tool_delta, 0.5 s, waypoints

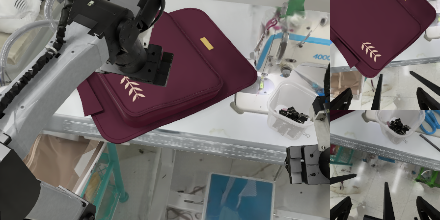R 277 658 344, -4 88 48, 100 0 8, 93. L -50 588 506, 12 90 42, 97 0 -26, 93. Camera 821, 0 82 58, 100 0 0

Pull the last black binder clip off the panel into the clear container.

R500500500500500500500 L488496502501497500501
